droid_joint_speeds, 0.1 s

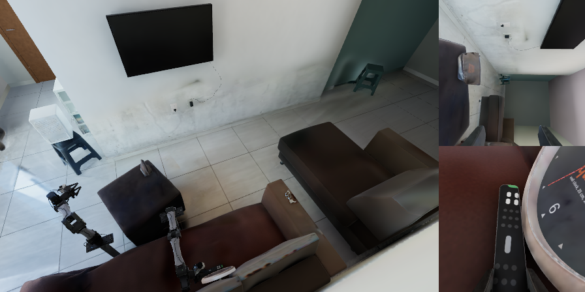R joints 177 162 151 -64 -63 -94, -570 -427 64, -17 -89 -43, -96 4 29, 30. L joints 29 84 67 6 79 -79, 384 333 342, 63 -77 -5, 3 -4 100, 50. Camera -919 -391 1834, 62 -27 -74, -40 -92 0

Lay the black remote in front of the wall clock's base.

[-0.01, -0.18, -0.37, 0.31, -0.01, 0.08, 0.53, 0.00, 0.00, 0.00, 0.00, 0.00, 0.00, 0.45]
